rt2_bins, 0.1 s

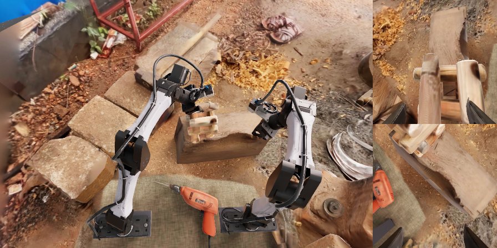R 327 -304 502, 28 33 -90, 73 -68 -1, 66. L 458 -75 495, 17 -64 -75, -98 -9 -15, 66. Camera -87 -8 1310, 48 -1 -88, -4 -100 -1

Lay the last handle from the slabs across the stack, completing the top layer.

0 128 128 128 128 128 128 72 119 133 131 128 127 128 71
